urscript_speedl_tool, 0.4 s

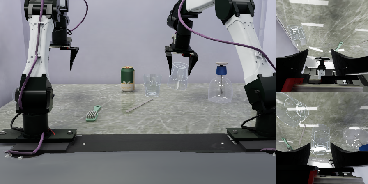R 165 182 1114, -9 97 24, 100 8 3, 70. L -309 159 1095, -4 100 5, 99 3 9, 86. Camera 303, 0 23 97, 100 0 0

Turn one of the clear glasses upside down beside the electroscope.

speedl(in_tool([-0.002, 0.003, 0.018, -0.06, -0.09, -0.01]), a=5) # right
rq_move(102) # right
speedl(in_tool([0.015, -0.089, 0.018, 0.28, -0.03, 0.12]), a=5) # left
rq_move(0) # left
